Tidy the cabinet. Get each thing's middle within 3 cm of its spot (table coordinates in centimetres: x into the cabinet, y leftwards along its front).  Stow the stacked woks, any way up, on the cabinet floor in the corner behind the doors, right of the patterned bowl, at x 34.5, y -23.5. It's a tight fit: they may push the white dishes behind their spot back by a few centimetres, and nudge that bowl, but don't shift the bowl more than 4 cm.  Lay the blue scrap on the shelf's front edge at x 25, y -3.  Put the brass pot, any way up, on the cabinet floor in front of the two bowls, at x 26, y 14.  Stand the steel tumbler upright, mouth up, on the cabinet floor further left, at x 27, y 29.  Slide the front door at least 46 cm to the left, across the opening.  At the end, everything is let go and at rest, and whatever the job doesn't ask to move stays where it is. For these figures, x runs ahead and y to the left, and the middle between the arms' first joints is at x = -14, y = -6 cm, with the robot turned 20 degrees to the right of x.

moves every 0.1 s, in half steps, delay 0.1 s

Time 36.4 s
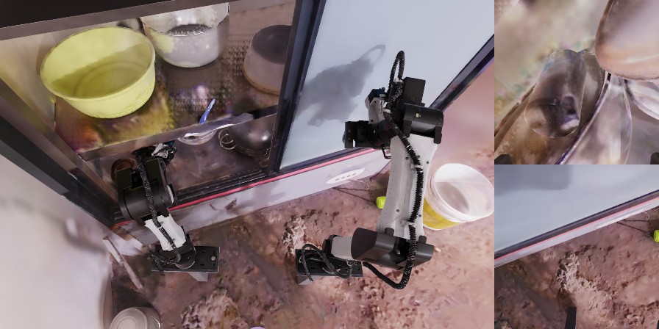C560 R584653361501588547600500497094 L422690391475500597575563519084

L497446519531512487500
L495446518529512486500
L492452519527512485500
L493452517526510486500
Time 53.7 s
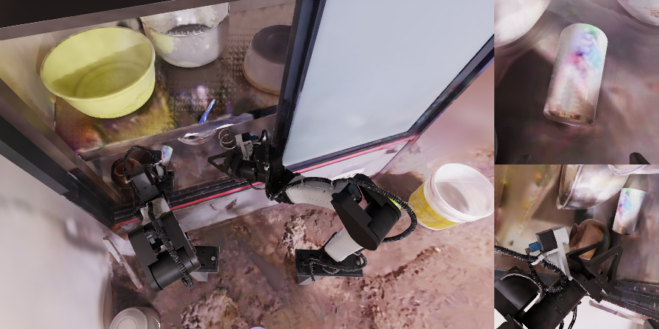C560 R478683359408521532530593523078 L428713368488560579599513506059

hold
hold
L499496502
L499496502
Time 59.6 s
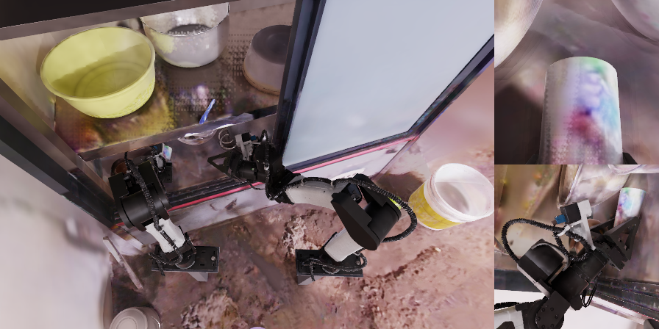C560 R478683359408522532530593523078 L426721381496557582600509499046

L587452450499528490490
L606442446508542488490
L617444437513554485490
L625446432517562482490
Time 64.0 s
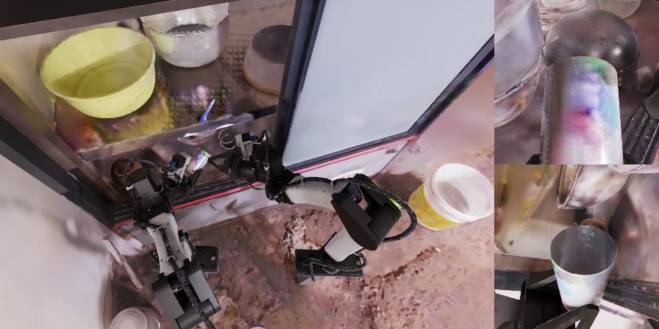C560 R478683359408522532530593523078 L463689360554527580582505443046

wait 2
R491492506504502505500
R484484513509502511500
R469486520512504515500
R458498530512506515500
R455512535508506513500
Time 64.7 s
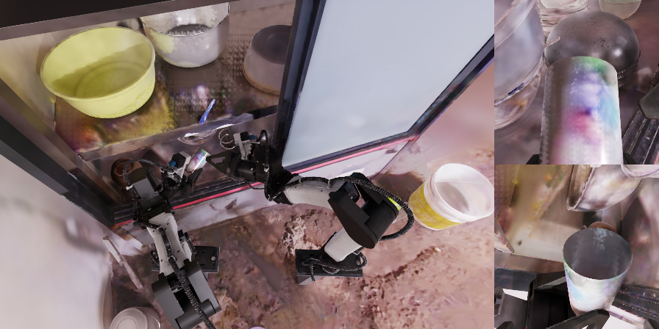C560 R474683359407516532525593526078 L463688361554527580582505443046

R455506537510506514500
R455496537509506511500
R453492534508506510500
R455494530504504505500
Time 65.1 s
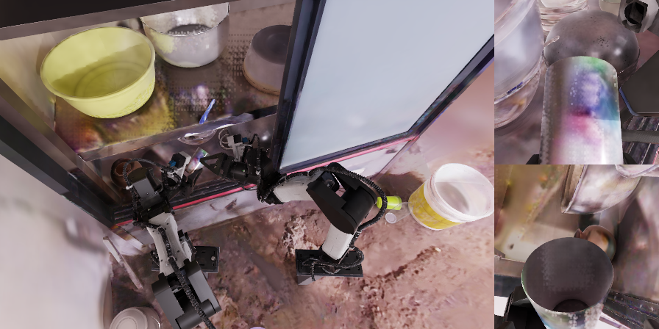C560 R469687362407514533523593527078 L463688360554528579582505443046

R459498528
R468502526
R473504523
R479504520
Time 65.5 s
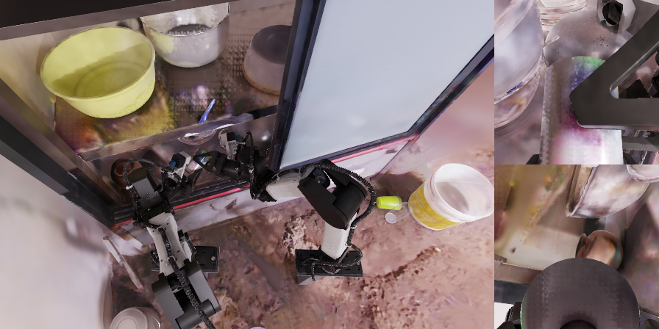C560 R464687363406512533522593528078 L463688360554528579582505443046

R485502519
R490500518
R493500514500502500500
R493500514500502500492
R493500514500502500492
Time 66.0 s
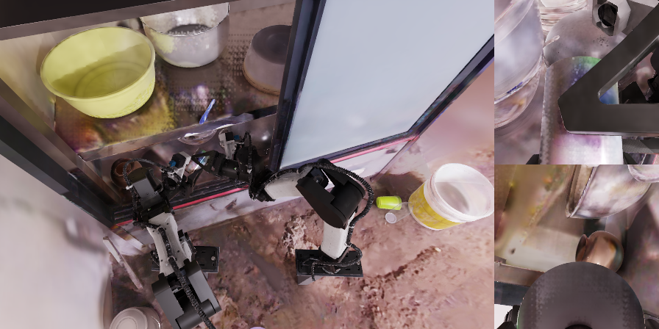C560 R464687363406512533522593529074 L463688360554528579582505443046

R493500514500502500484
R493500514500502500484
R494502513500502500484
R496508509498502499484
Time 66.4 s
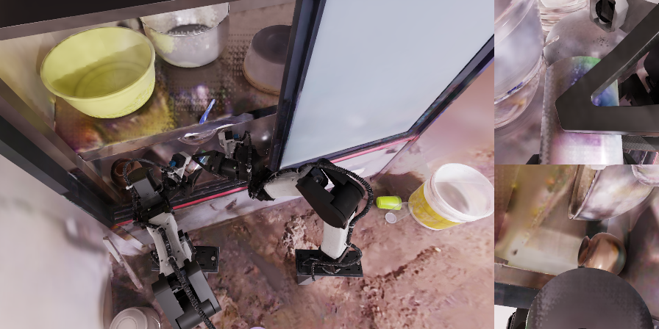C560 R463686364406512533522593529053 L463688360554527580582505443046

R497506505498500499484
R497502505500500500484
R497502505500500500492
R498502503500500500492
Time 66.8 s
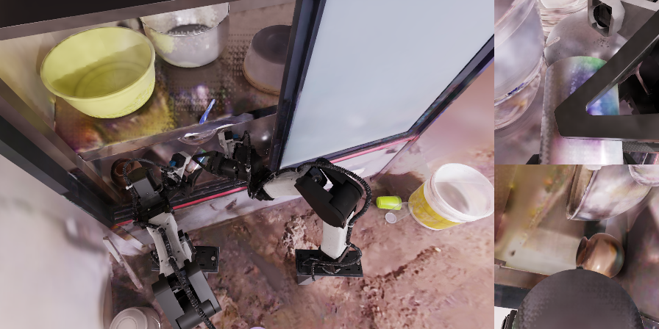C560 R463686364406512533522593529048 L463688360554527580582506443046

R498502503500500500492
R498502503
R498502503
R498502503
R498502503
R498502503
hold
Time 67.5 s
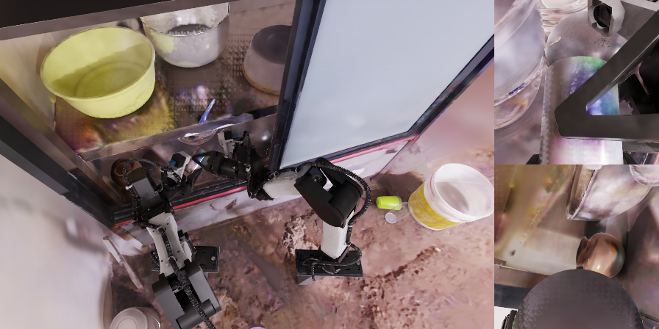C560 R462686364406512533522593529048 L463688361554527580582506443046

hold
hold
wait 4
L504502498501502498530
L503502499501502498530
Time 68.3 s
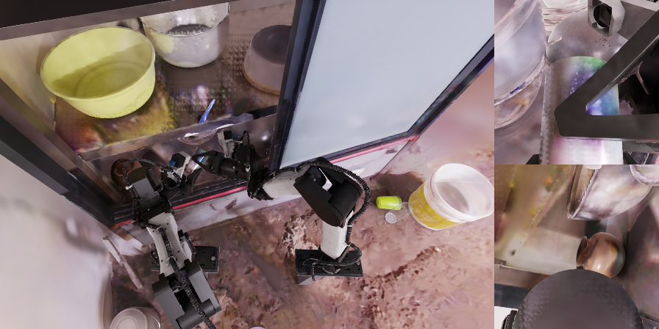C560 R462687364406512533522593529048 L463688360554527580582505443055

L501502498500502500519
R501492498 L497504501
R501490498 L496504502
R501492498 L493504503
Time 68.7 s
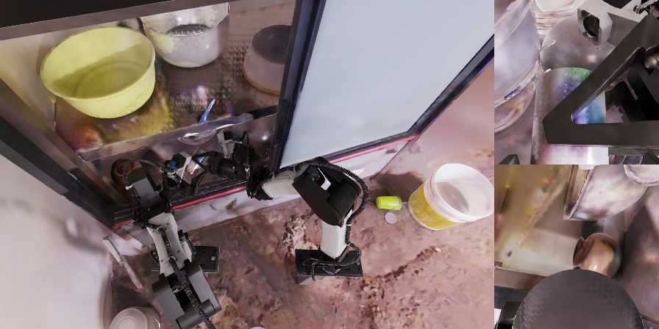C560 R462688365406513533523593528048 L464687360556526579580505441074

R501492498 L497506491496500499500
R501490498 L499508480494504498500
R501492498 L498502467493506496500
R501492498 L495494461494506494500
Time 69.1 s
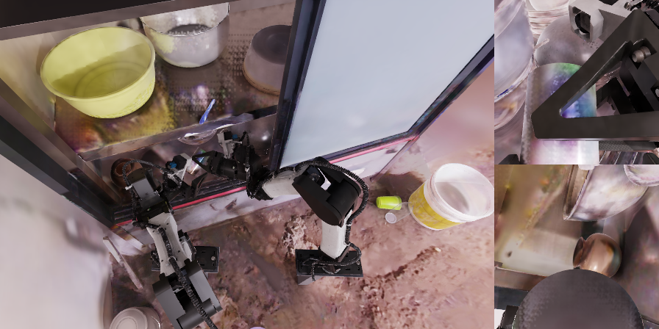C560 R462688365407513533523593528048 L464688358559527577579504439074

R501492498 L490482457499504494500
R501490498 L491480456499502494500
R501492498 L485484458496496495500
R501490498 L482488462494490494500
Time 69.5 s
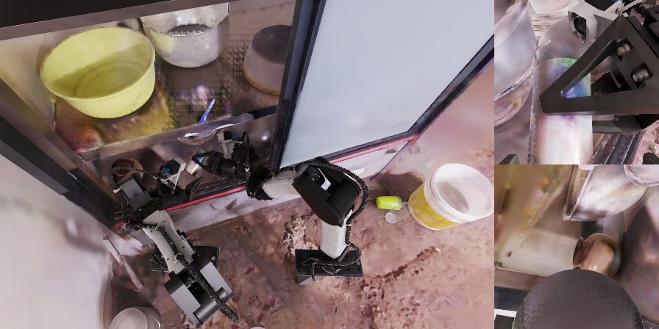C560 R462688365407513533523593528048 L461684353557525578579506440074

R512496496511500495490 L461506469486476500500
R521500495522500488490 L446520473478464507500
R539512492535500477490 L407536488473446518508
R556522489541500467490 L374550502468430526508
